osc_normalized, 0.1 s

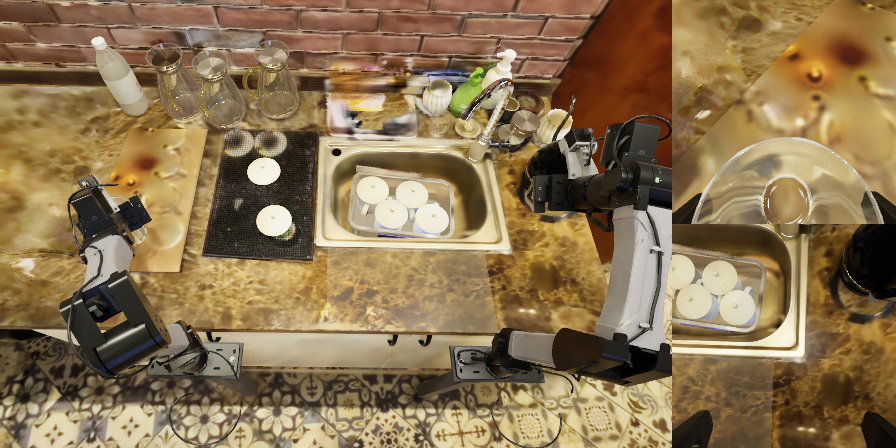R 275 -394 306, 48 0 -88, 1 -100 1, 92. L 314 561 117, 63 41 -66, 54 -84 0, 91. Camera -140 47 964, 46 -2 -89, 1 -100 2

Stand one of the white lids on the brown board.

[0.000, 0.000, 0.000, 0.000, 0.000, 0.000, -1.00, -0.005, -0.003, -0.005, -0.005, 0.010, 0.003, -1.00]
